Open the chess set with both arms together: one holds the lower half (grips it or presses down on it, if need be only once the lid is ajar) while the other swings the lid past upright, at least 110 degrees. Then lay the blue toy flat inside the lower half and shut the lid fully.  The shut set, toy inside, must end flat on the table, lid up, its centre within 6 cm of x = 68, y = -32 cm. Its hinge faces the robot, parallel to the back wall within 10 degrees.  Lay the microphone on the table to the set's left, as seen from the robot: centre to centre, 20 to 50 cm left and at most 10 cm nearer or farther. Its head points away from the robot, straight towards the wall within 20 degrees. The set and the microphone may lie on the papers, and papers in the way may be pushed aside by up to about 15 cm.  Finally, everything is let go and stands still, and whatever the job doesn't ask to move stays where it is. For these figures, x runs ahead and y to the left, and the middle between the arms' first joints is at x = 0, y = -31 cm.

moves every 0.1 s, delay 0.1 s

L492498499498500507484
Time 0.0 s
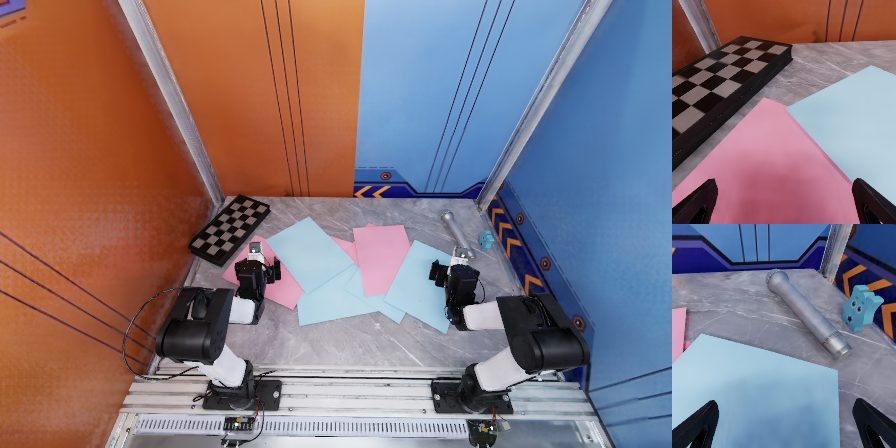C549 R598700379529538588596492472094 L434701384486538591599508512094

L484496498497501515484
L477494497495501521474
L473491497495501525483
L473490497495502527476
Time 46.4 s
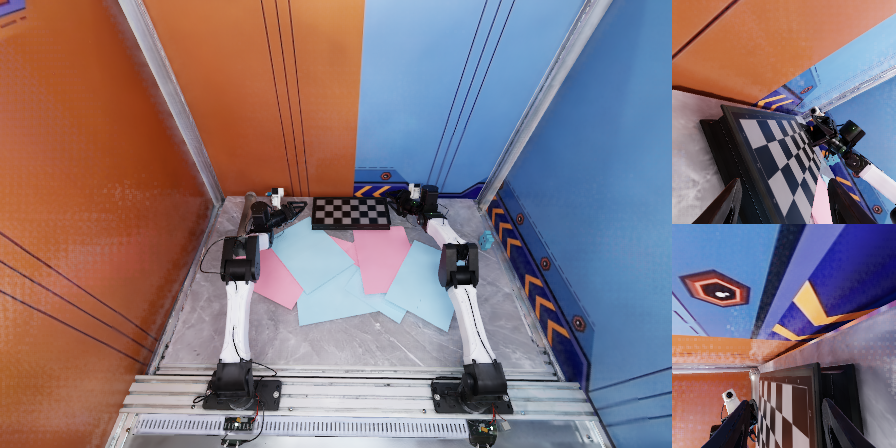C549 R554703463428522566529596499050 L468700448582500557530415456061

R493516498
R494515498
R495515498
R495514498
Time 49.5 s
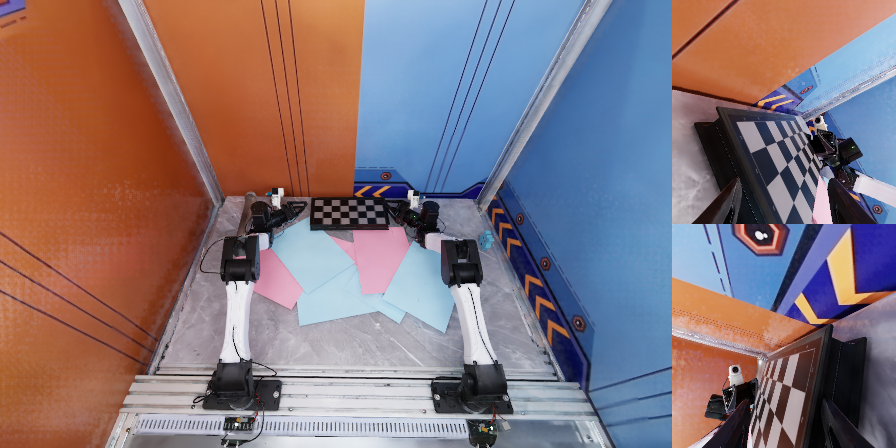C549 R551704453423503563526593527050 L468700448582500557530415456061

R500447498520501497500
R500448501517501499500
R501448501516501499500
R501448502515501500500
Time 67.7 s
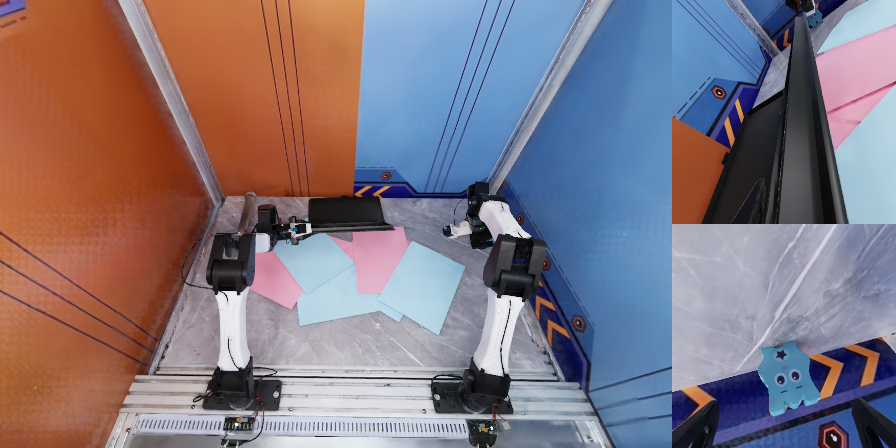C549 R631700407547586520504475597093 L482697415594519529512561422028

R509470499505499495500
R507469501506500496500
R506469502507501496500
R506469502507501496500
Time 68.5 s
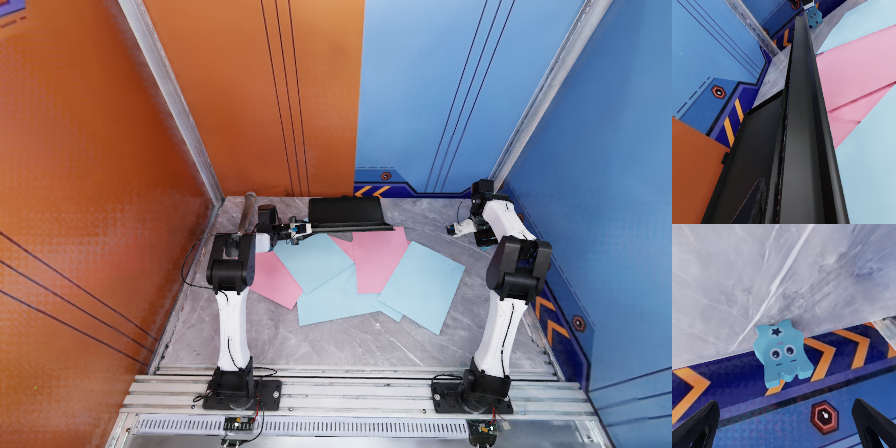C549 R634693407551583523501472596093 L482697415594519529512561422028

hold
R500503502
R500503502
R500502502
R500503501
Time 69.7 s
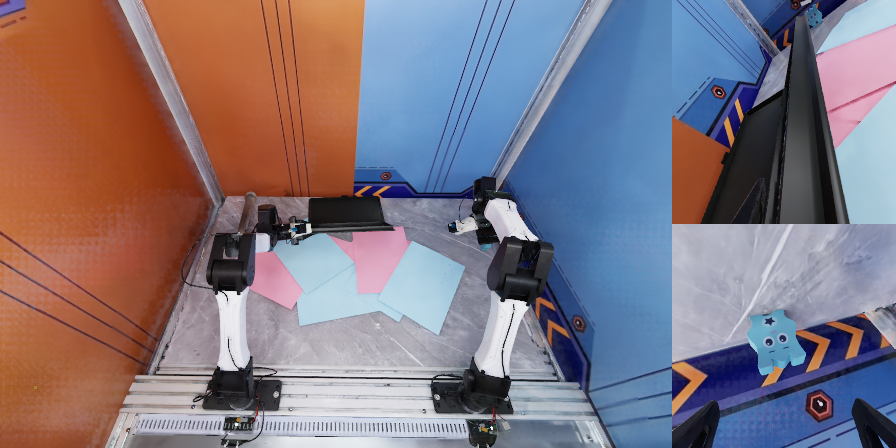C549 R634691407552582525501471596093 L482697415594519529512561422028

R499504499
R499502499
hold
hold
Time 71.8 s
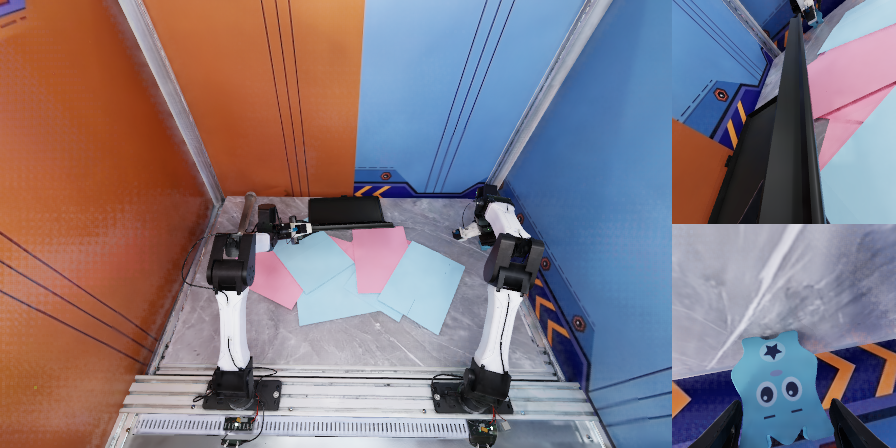C549 R644706411551584515502481598059 L482696416594518529511563423021

R498500500500499500490 L499502499
R499500500500500501490 L499502499
R499501500500500501490
R499501499500500501490
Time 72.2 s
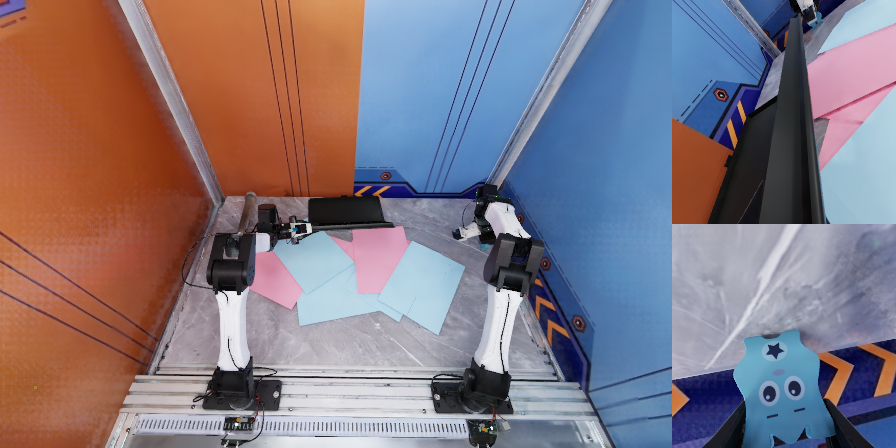C549 R644706411551584516501481598050 L482696416594518529511563423021

R499500500500500500495
R499501499500500500495 L500501499
R499485499500500500495 L501501498
R499471499500500500505 L502501497
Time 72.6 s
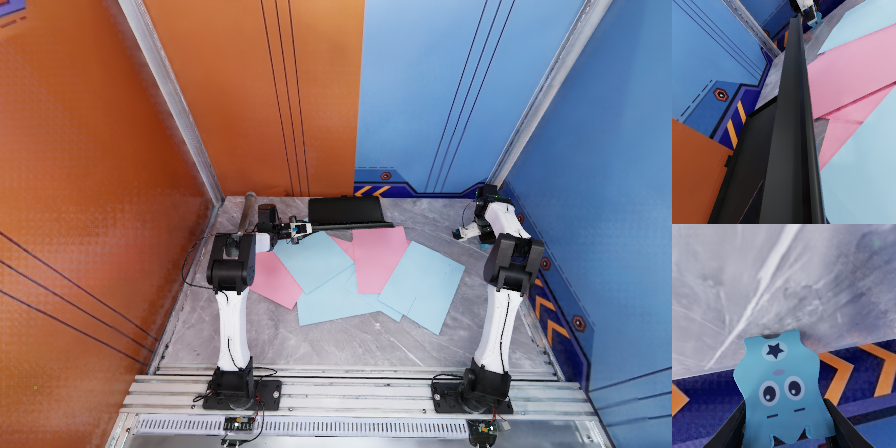C549 R644706411551584516501481598049 L482696416594518529511563423021

R500465500 L502501497
R492461502503502503500 L503501495498501499500
R483465501504503507500 L505501493498502499500
R482476498502504508500 L506502493
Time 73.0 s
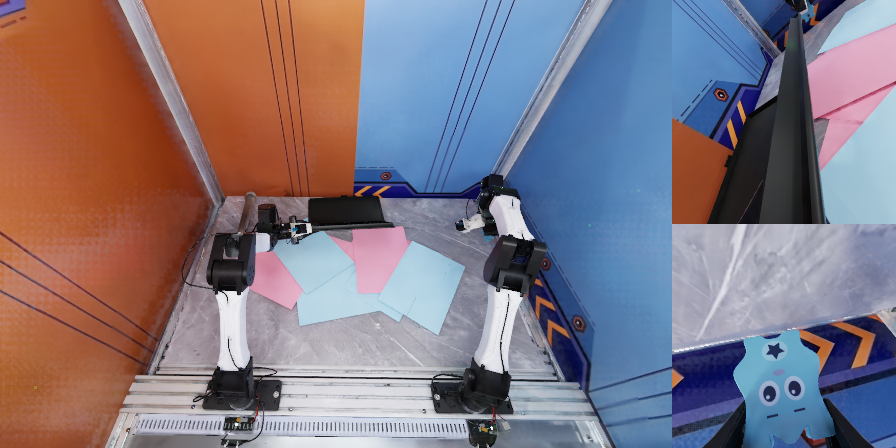C549 R643694413551584520501476597049 L482696416594518529511563423021

R471485501505505513500 L508502490498503499500
R462493504508507517500 L511501488498505499500
R469499503506506514500 L510502488498505499500
R466494507509507515500 L513501485498505499500
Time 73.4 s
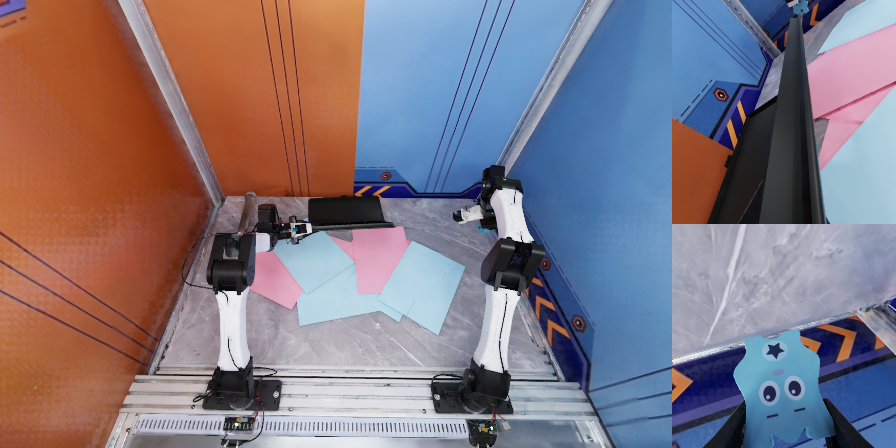C549 R636689415542588524507471595049 L482696416594518529511563423021

R463488511513509516500 L515501483498506499500
R472486509512508513500 L515501484498506499500
R467481512514508515500 L515501483498507499500
R463476513516509517500 L515502482498507499500
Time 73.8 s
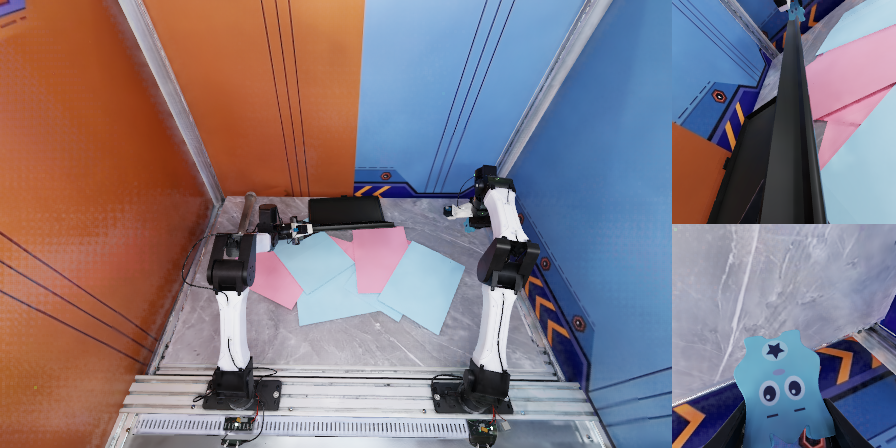C549 R627691417531591527517467593049 L483696415594519528510563423021

R471472511515508513500 L514501483498507499500
R465469513516508516500 L514501483498507499500
R461467516517508518500 L515501483498507499500
R469469513515507515500 L514500484498506499500
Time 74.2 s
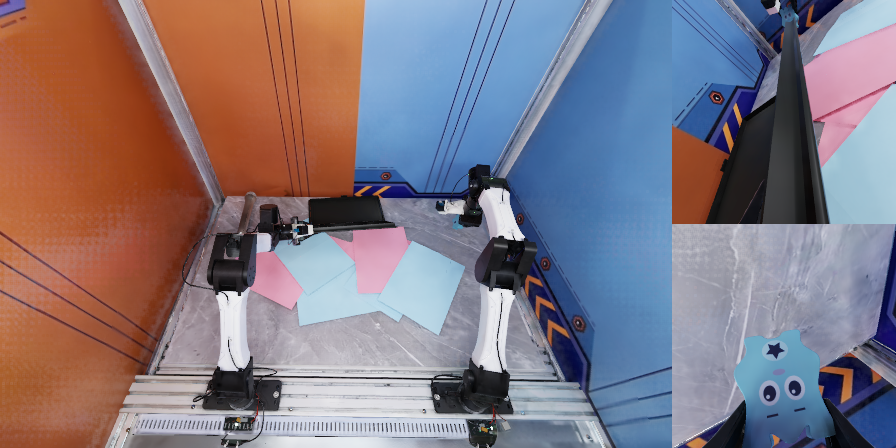C549 R618691421521592533528462588049 L484697414594519527509563423021

R465471514514507518500 L513500484498506498500
R461471516514508521500 L512500485498506498500
R469472513512507517500 L512500485499506498505
R464472515513507519500 L512500486499506498500
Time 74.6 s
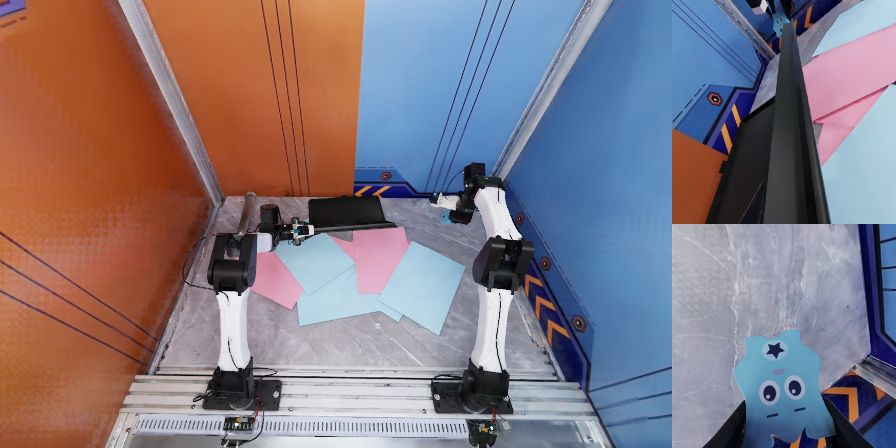C549 R608689424508591540540461583049 L484697414595519526508563423021

R459472516513507521500 L511500487498505498500
R467473513512506518500 L508501489498505498500
R463472515512506520500 L505501492498504499500
R459469517513506522500 L503502493498503499500
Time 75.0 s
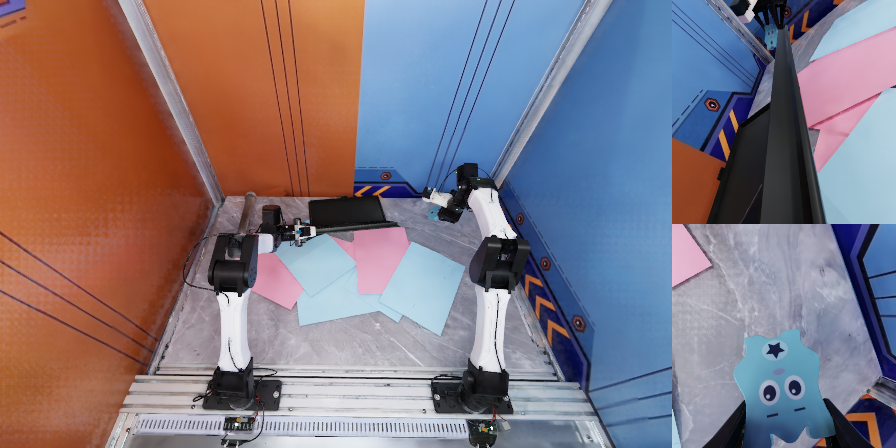C549 R599690428496590544550464579049 L486696412595519524507564423019

R467468515512505518500 L502502494498503499500
R462469516511504521500 L501502495497502499500
R458470517510504523500 L501502496497502499500
R465473515509504520500 L500502497497501499505
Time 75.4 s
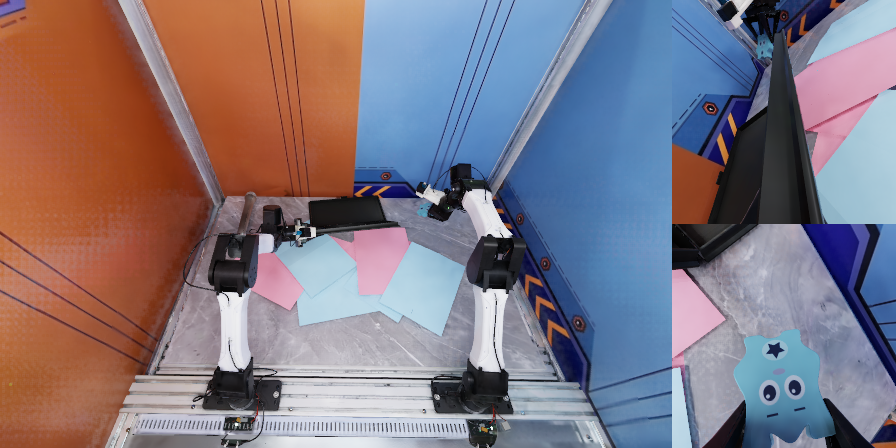C549 R589689431483586549559469574049 L487696411596518523506564423019

R461479516506503522500 L500502498
R457485516504503524500 L500502498
R465488515504502521500 L500503499
R461494517503502522500 L499503499
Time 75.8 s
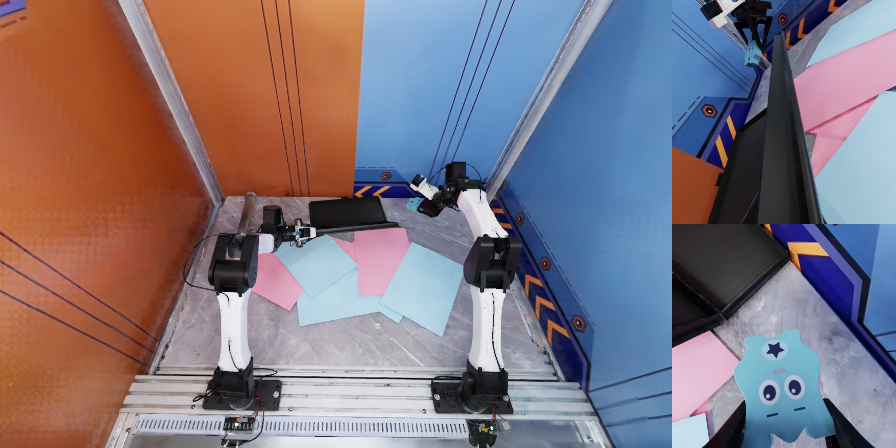C549 R579686435469579553567479571049 L487696411596518522505564423019

R458497519502502523500 L499503500
R462497517502501521500 L500503500
R459500518503501519500 L499503500
R457499519504501517500 L499503500
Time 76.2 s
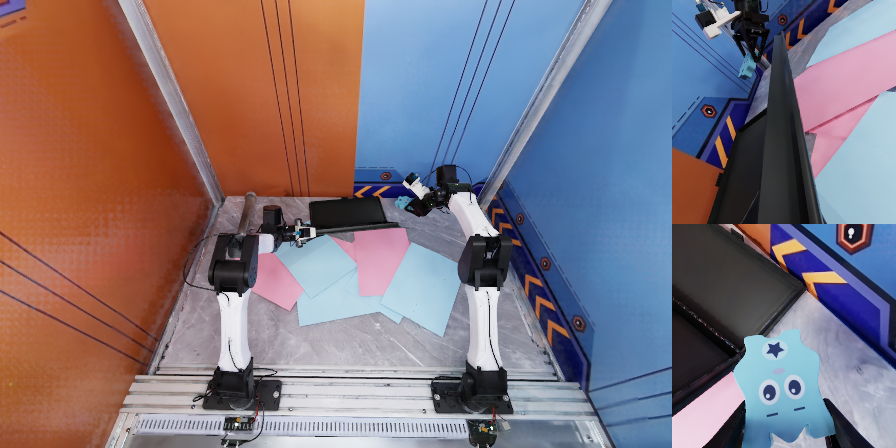C549 R569690438457574552571492570049 L487696410596518521505564423019

R461497518504501515500 L500503500
R462506516503501512500 L500503500
R467509515503501509500 L499503500
R472506515504501507500 L499503500
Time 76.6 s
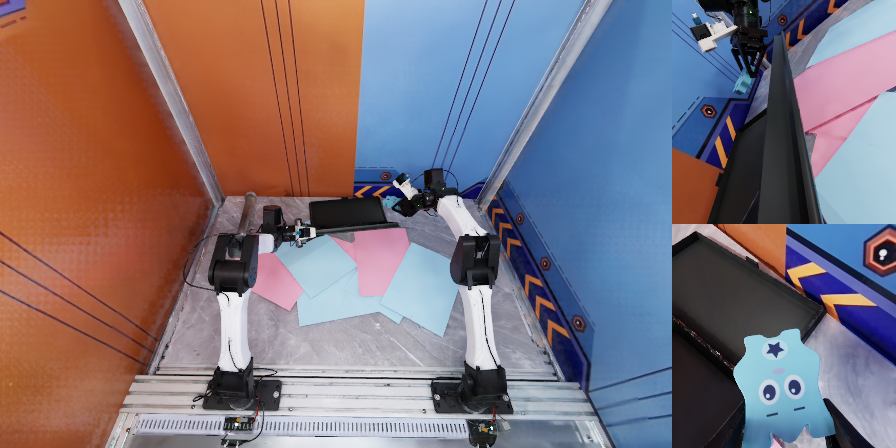C549 R558693442449568553572499570049 L487696410596518521505564423019

R480500512504501505500 L500503500
R483498511504501504500 L499503500
R486495512504501503500 L499503500
R486494513505501503500 L499503500
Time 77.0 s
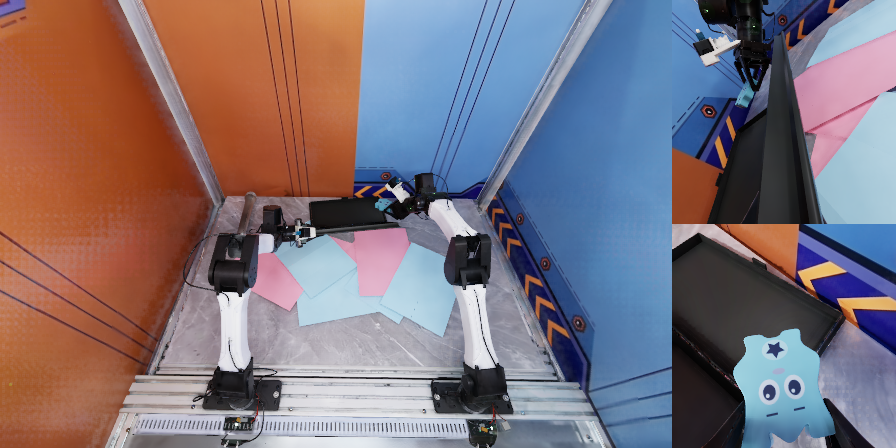C549 R552698443447567552572502570049 L487696410596518521505563423019

R487495512505501502500 L499503500
R488496509504501502500 L499503500
R489495510504501501500 L499503500
R490494511505502501500 L499503500
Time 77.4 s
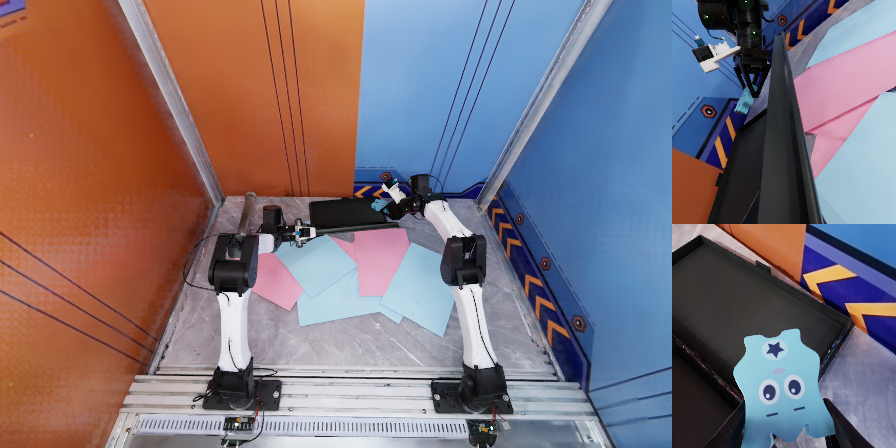C549 R548700444446567552571503570049 L487696410596518521505563423019

R490494511505502501500 L500503500
R492495509504502501500 L499503500
R494495509504502502500 L499503500
R496493508504502502500 L499503500
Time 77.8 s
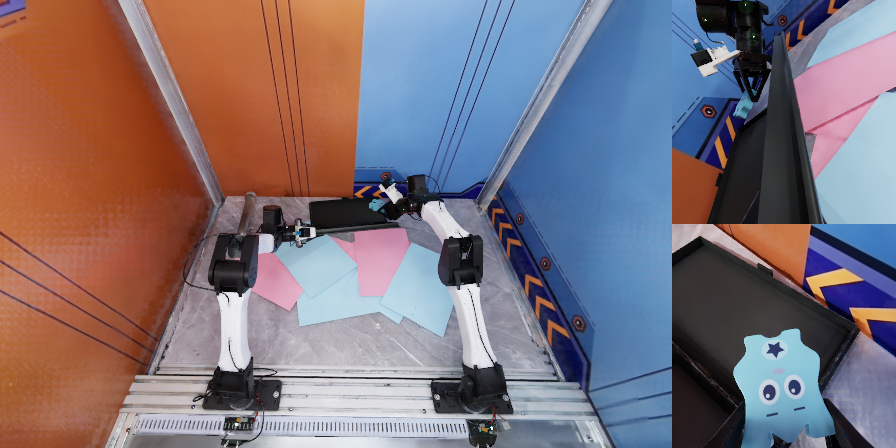C549 R546701445447567552571502570049 L487696410596518521505563423019

R497491508504502502500 L499503501
R498491508504501501500 L499503501
R498491507504501501500 L499503501
R498492507504501501500 L499503501
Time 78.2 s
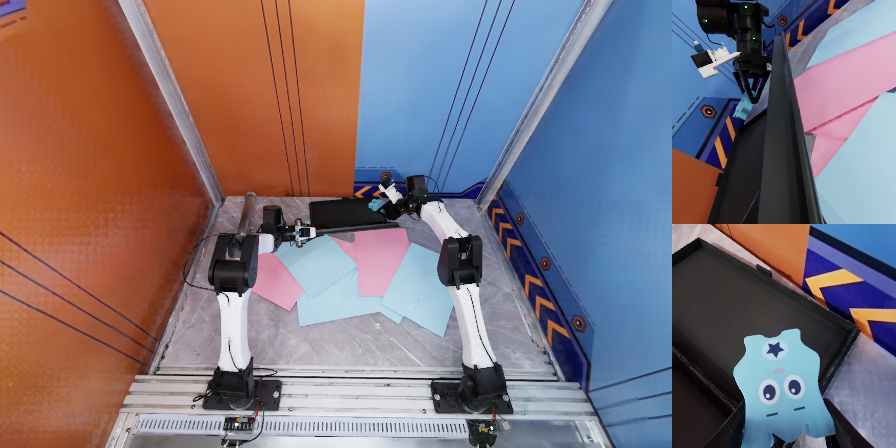C549 R546701446447566553572502570049 L487696410596518521505563423019

R498494504 L499503501
R498496503 L499503501
R499497501 L499503501
L499503501
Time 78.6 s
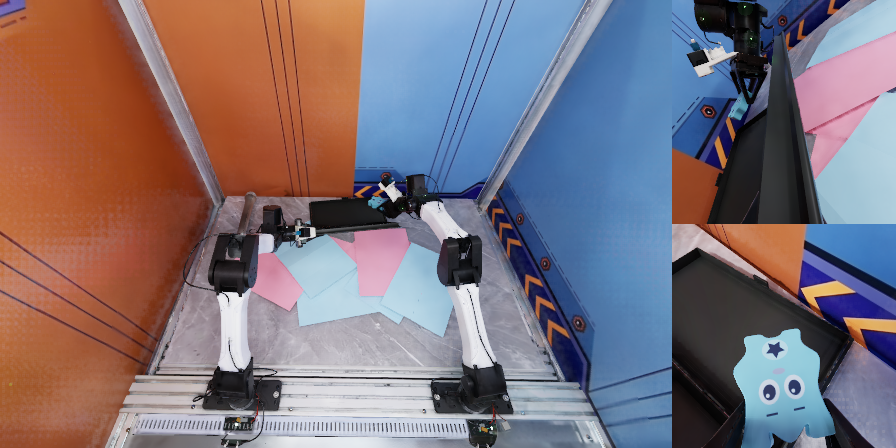C549 R545699447446564555572500569049 L487696410596517521505563423019

L499503501
L499503501
L500502500500500500490
L500500500502502500490
L499501499502503500484
L498502499503504501485
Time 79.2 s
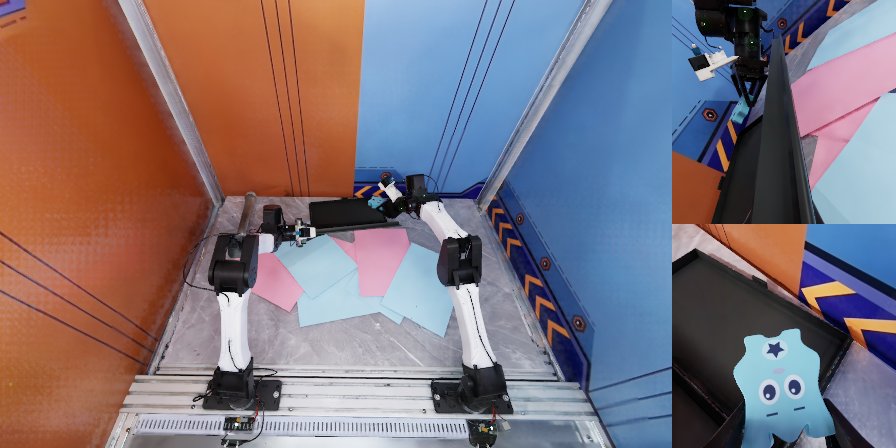C549 R545699447446564555572500569049 L488695410596517520505564424016

L498502499505506501485
L498502499507507501485
L498503500507507501490
L497504502508507500490
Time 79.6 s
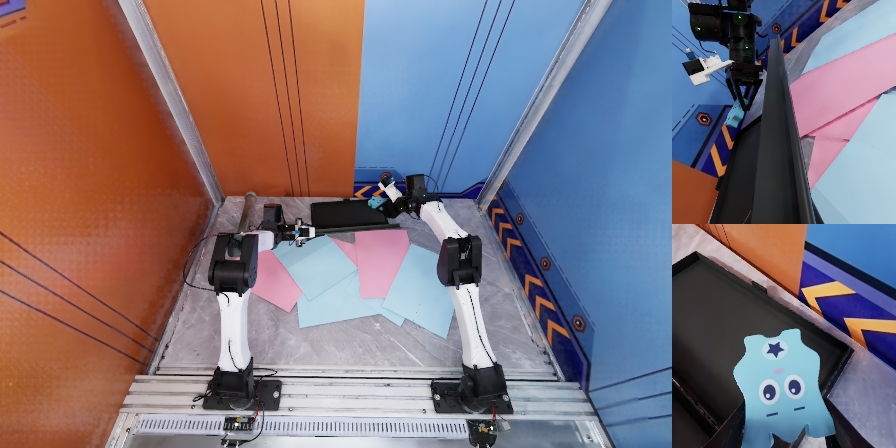C549 R545699447446564555572500569049 L488694409597518515501563422016

L497504503508507500490
L497504503508507500490
L497504503508506500490
L498504503509506500490
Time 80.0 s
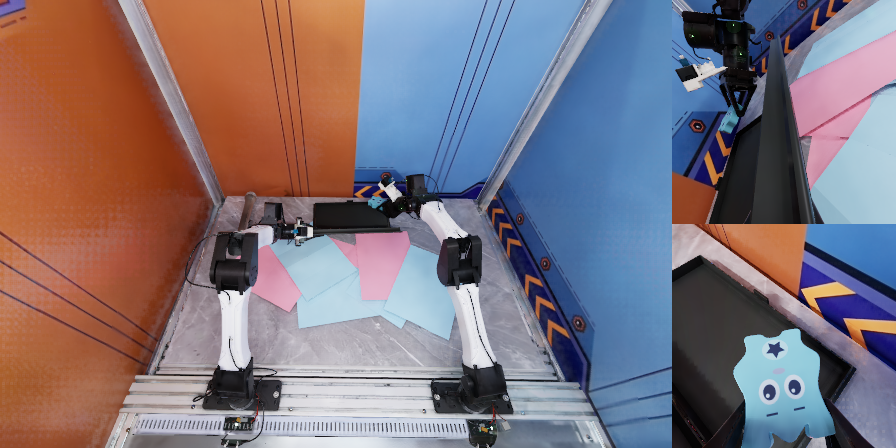C549 R545699448446564555572500569049 L488694408598517509496562422016

L498505503509505500490
L498505504509505501490
L498505504509504501490
L498506504508503501490
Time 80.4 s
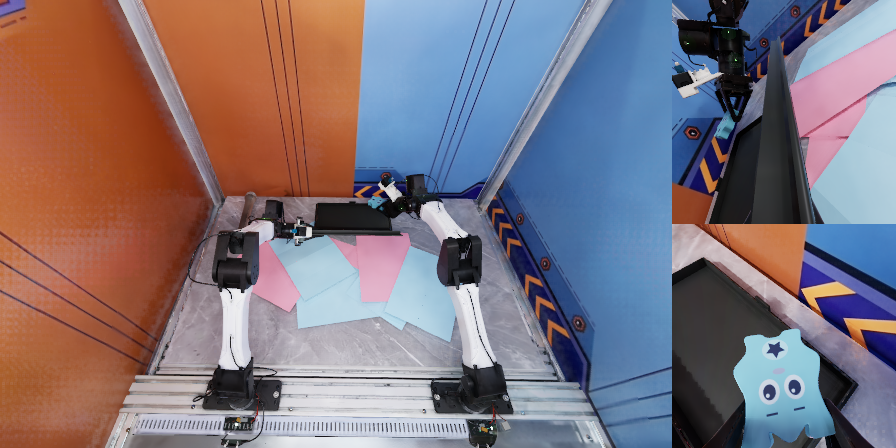C549 R545699447446564555572500569049 L488694408598517504493563422016

L498506505509502501490
L498506506508501501490
L498505506508501501490
L498504507507500502490
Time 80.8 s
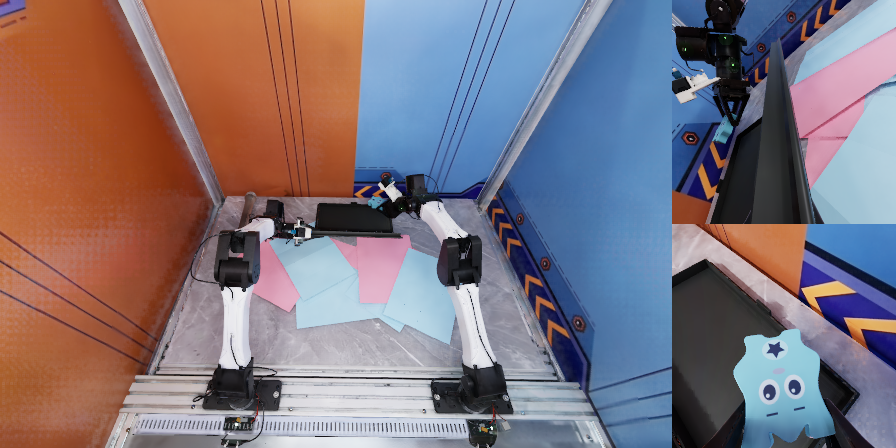C549 R545699447446564555572501569049 L488695407599515502491564424016

L498504507506499502490
L498504507505498503490
L498503507505498503490
L498503507505498503490
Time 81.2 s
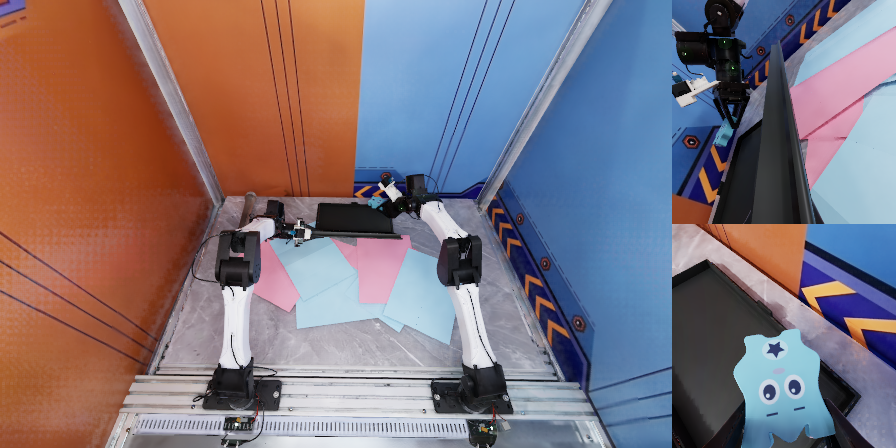C549 R545699447446564555572501569049 L488695407599514501491565425016

L498503507504498503490
L498503506504498503490
L498502506503498503490
L497502505502498503490
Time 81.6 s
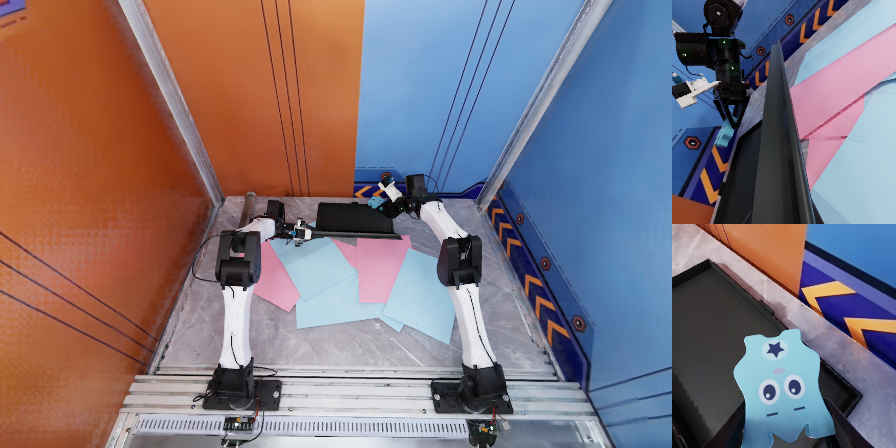C549 R545699447446564555572501569049 L488695407599514501491566426016

L497502504502498503490
L497501504501498502490
L497501503
L498500502
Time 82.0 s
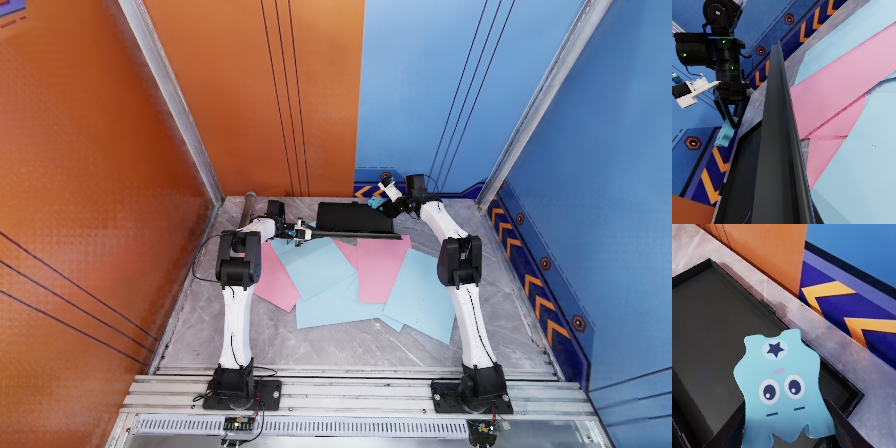C549 R545699447446564555572501569049 L488695408599514501491567426016

hold
hold
hold
hold
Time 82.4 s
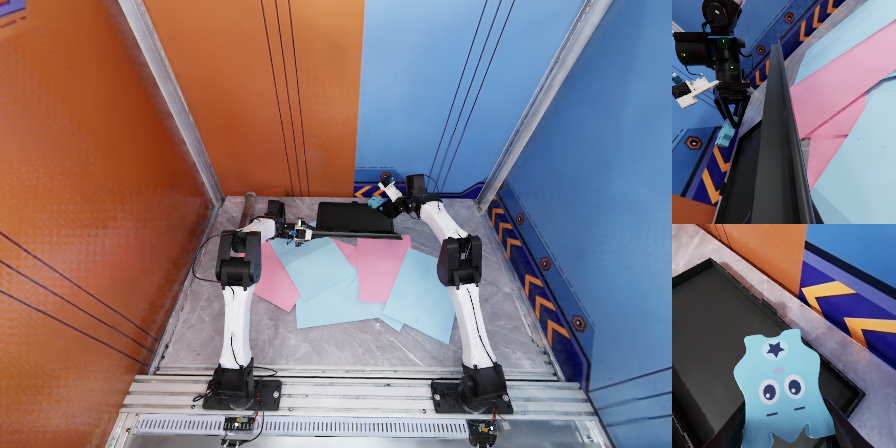C549 R545699447446564555572501569049 L488696408599515501491568427016

hold
hold
R499510499498501498509 L500499500500500501509
R499521497496502497500
R499529496495502496500
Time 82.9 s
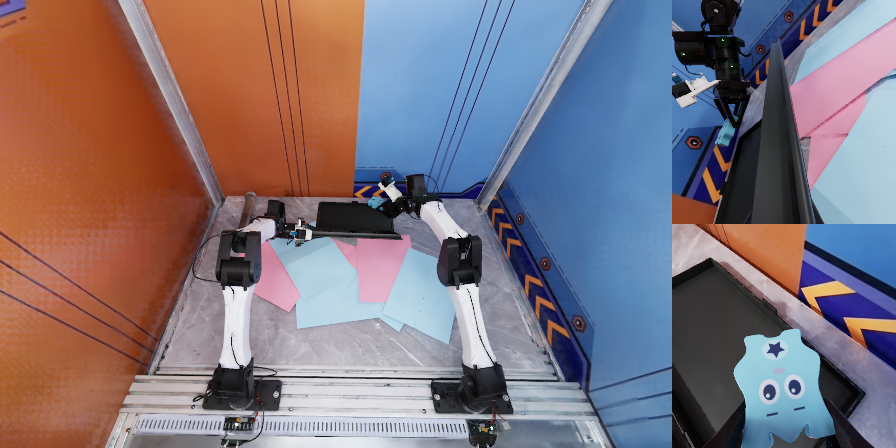C549 R545699447447564556572500569049 L488696408599515501491568427016

R498538495494502495500
R498543495494501496500
R499547495494501497500
R500550495494501498500 L500498500
